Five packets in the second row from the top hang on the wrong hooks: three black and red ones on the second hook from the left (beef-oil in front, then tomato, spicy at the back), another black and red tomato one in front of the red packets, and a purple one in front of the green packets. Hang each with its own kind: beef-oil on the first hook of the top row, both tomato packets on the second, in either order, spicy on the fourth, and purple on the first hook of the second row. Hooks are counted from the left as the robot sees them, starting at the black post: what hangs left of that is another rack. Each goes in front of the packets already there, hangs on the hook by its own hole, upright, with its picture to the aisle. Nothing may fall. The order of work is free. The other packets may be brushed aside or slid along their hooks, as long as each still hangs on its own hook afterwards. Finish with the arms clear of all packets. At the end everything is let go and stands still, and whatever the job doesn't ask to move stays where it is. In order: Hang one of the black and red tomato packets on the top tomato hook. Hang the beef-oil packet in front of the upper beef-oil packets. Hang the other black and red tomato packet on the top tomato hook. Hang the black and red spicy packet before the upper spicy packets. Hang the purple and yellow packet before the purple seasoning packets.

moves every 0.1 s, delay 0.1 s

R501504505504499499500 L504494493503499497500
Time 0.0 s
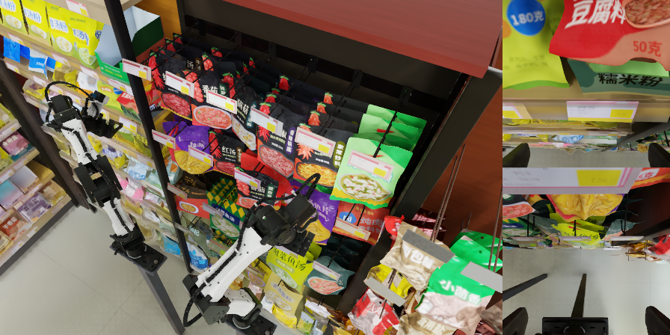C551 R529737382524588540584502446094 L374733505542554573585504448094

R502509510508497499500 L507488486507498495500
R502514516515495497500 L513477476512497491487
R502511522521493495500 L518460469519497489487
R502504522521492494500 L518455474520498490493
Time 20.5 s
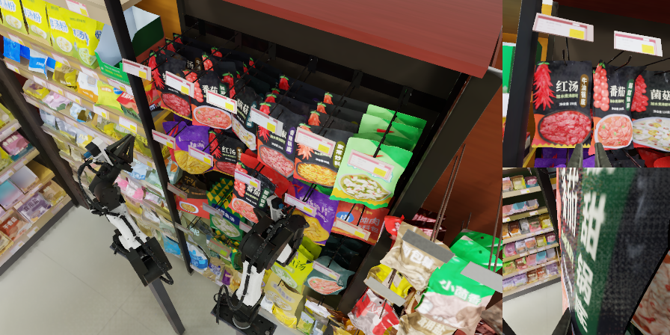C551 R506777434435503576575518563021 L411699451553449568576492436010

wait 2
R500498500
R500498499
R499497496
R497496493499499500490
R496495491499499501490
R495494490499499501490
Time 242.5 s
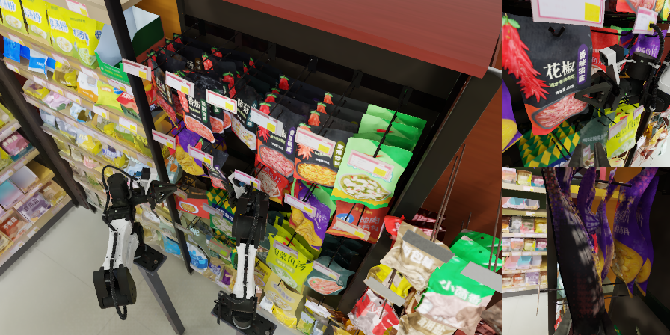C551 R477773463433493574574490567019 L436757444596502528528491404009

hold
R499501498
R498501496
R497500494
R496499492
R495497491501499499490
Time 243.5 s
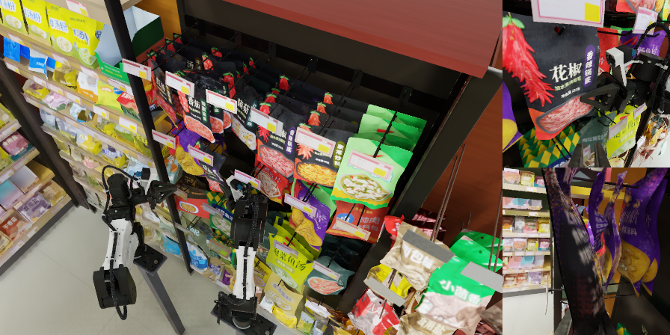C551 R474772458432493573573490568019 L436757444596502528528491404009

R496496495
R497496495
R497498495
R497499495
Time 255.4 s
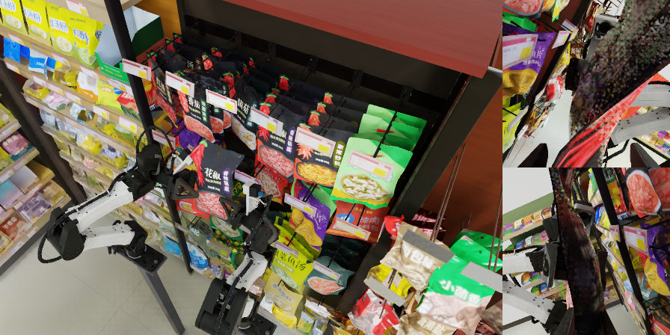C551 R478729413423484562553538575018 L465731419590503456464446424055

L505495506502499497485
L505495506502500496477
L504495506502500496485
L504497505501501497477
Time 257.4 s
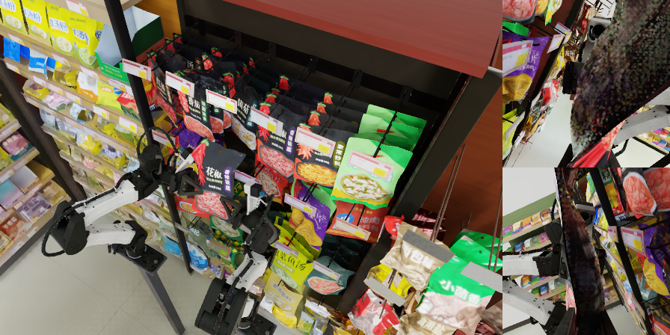C551 R479729414424484563554540574018 L466730419588499452458448425020

R498500498 L501498502
R498500498 L501499502
R498501498
R498501498
R498501498
R498501498501499498508
R498501498
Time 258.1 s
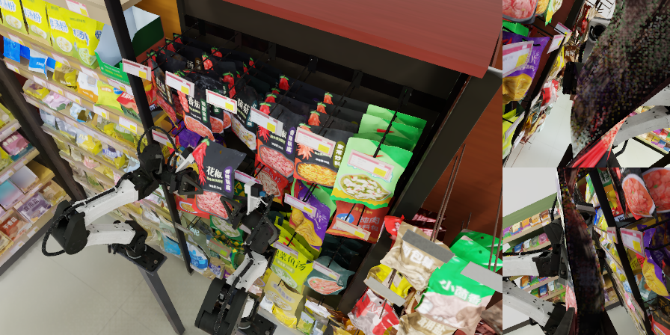C551 R479729414425483564554540574018 L467730419588499452458448425020

R498501498
R498501498
R498501498
R498501498
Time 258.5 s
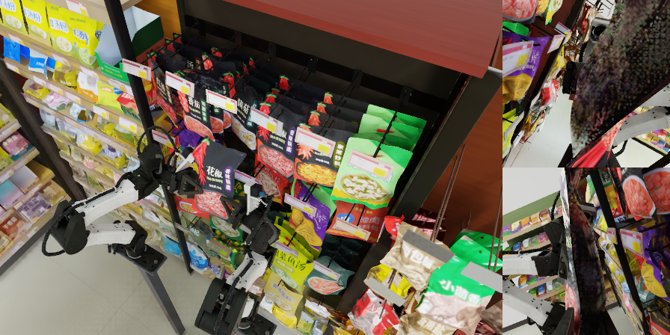C551 R479729414425483564555538575020 L467730420588499452459447426020

R498501498499499500521
R498501498499499500521
R501501498497501502528
R504502500495505504516 L500501500503500498490
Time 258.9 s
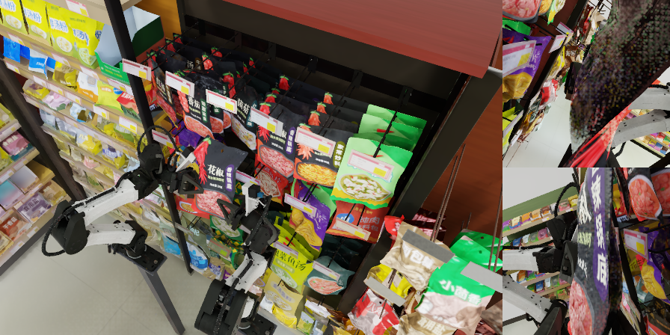C551 R478729412423484562555533577047 L467730420588500453460445427020

R508503498494510505517 L499501499503500498490
R514505499493516506508 L499501499503501498490
R521507492493522506506 L499501499503500498490
R528511487493527507500 L500501502502499499490
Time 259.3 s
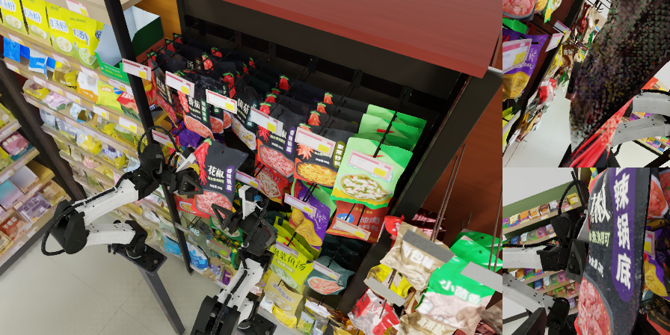C551 R477727408427486566560533573064 L466729418586499449457446428019

R533512484494530507500 L501502505502497499490
R535513483494529509500 L501502506501496499490
R537507494496526510490 L501502505501497500490
R539501503498523510490 L500502503
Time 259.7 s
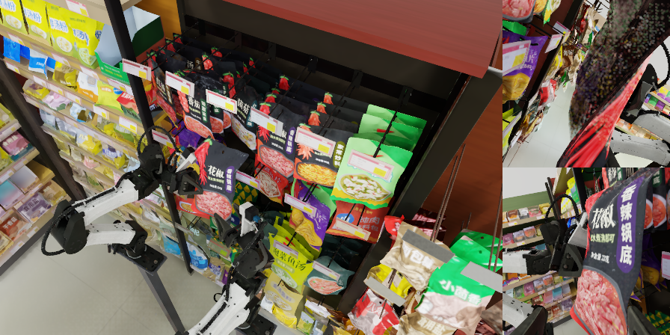C551 R483724398448482584581520555062 L467730421589499455462446425019

R540496510500521512487 L498501494501503500490
R540488508505522509492 L497500491501505499490
R542480506510524507487 L497499491501505499490
R544473503514526505491 L497499491501505499490
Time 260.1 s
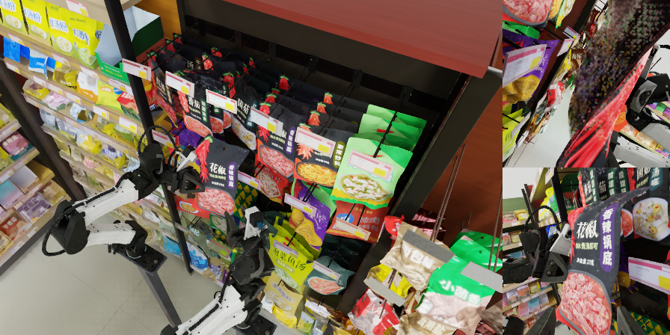C551 R490723399461479590588519543045 L468731422590500456463446424019

R544469500516526503487 L497497492502505499490
R545466498517526502491 L497497493502504499490
R547465496517526502487 L499495494502503498490
R548464494518526502491 L502494496503502498490
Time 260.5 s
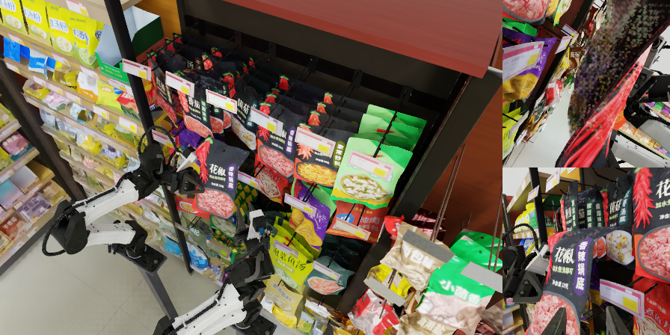C551 R497715398477468592596507527028 L467731421589500455462446425019

R549464492518526502487 L512488496507500496490
R548464490519526502491 L522482496511498495490
R545467489518523503490 L530476498515496494490
R542471489516521504495 L535473504516492493490
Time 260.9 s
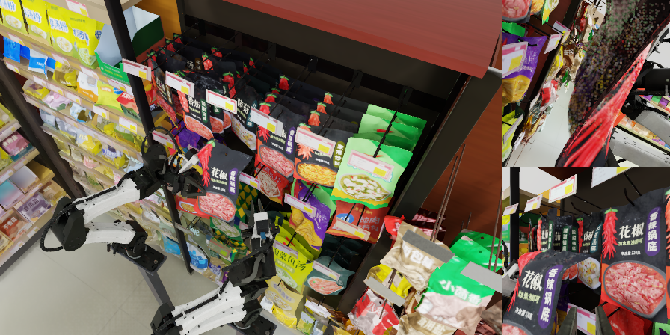C551 R505706395491456589600496507012 L471728417586500449455453424019

R536480492512516506500 L537476509516489494490
R530487494509511508500 L538479510516488495490
R526493496507508509500 L540481513516488496490
R526495498505507511500 L540481515517488496490
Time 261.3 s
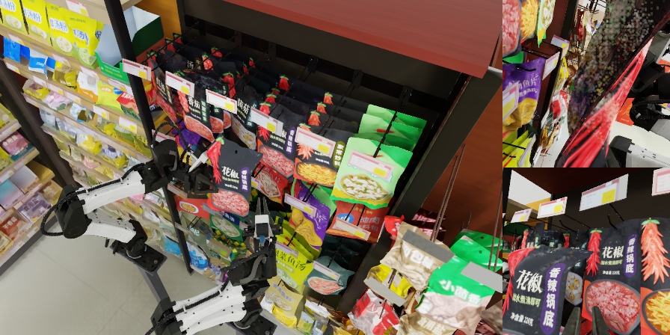C551 R508701393496450586600491499010 L482721416588502453455469416019

R526497499504506511500 L530486515513490497490
R526498499504505512500 L527489516511491497490
R523499499503505511500 L524490515510492498490
R516498499503503509500 L525487513510493497490
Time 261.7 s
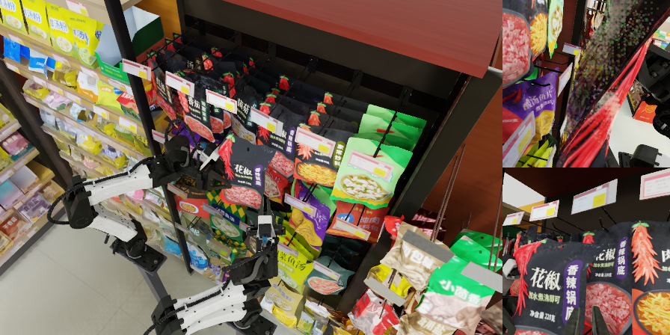C551 R513701393502448585600495494010 L491719418590505458460479411019

R508499499502501506500 L523486512509494497490
R504500500501500504500 L517488510507495497490
R502502501 L514488509506495497490
R501503501 L512489508505496497490
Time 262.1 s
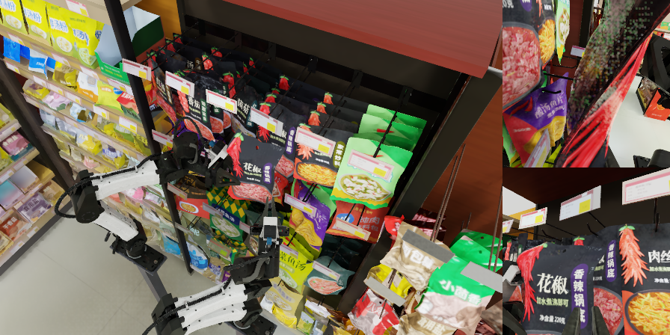C551 R514700392506445583600499493010 L496718420592507460462485409019

R501503501 L513488507505496497490
R500502501 L513487507505496497490
R499502501 L513487507505496497490
R499502501 L512487507505497497490
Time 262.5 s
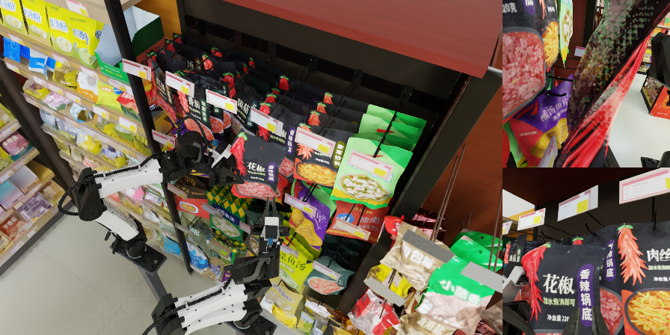C551 R515700393506445583600501493010 L499718421592507461462489408019

R499502501 L510488506504497498490
R499502501 L507490505503497498490
R499502501 L505490503502497498490
R499501501 L504490503502497498490
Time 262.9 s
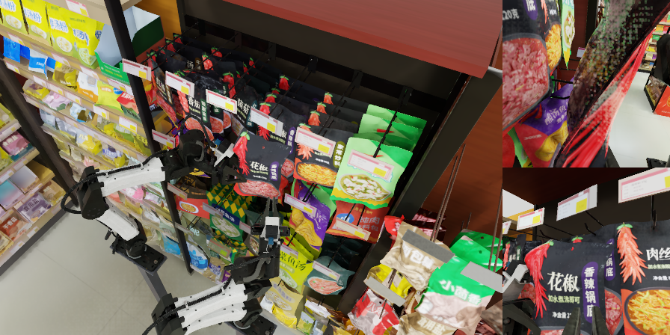C551 R515700393506445583600501493010 L500718422592507462463491408019

L504490503501497498490
L504490503501497498490
L503491503501498498490
L503494502
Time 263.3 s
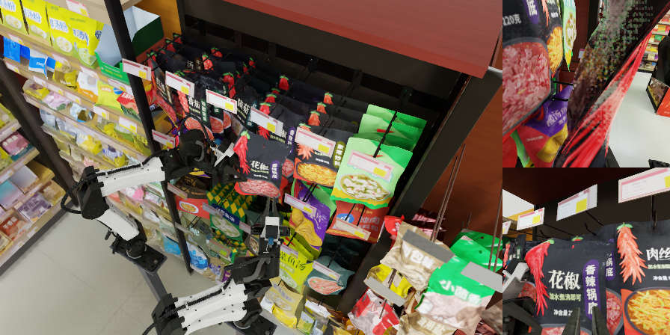C551 R515700393506445583600501493010 L501716422593507463464492407019

L502498502
hold
hold
hold
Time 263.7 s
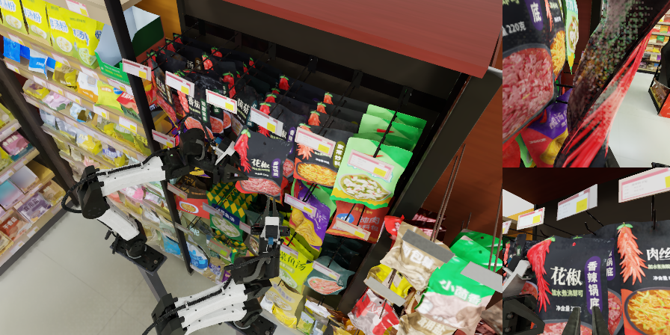C551 R515700393506445584600500493010 L501716423593507464465492407019

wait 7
L502494502
L504490504500502499490
L506484507499503498490
L506483509499503499490
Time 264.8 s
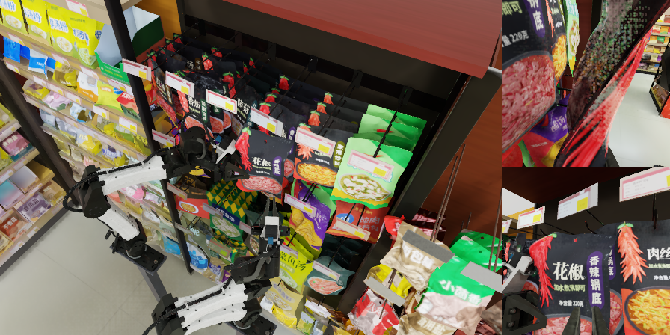C551 R515700393506446584600500493010 L503712423593505464464494407019

L504483508498503500490
L502483508498502501490
L500486506497502503490
L500490506497502504490
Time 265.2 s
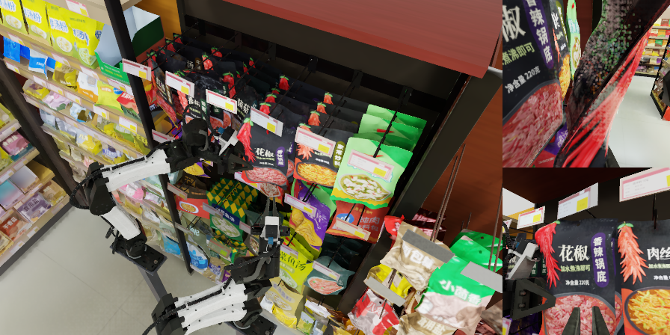C551 R515700393506446584600500493010 L505705426593502463463496407019

L500491506497502504490
L499490505497502503490
L499491505498502502490
L499492505498503501490
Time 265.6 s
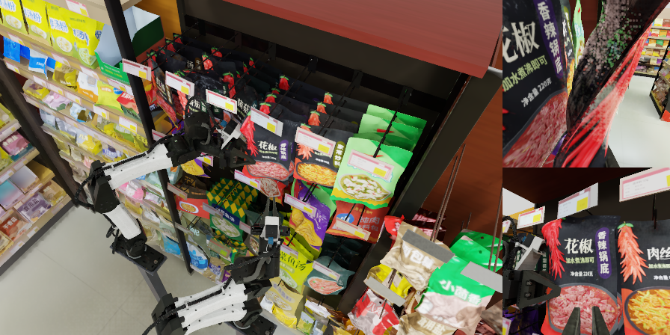C551 R515700393506446584600500493010 L507702428593504464464494407019

L499494504499503501490
L499498504499503502490
L498499503
L497501501
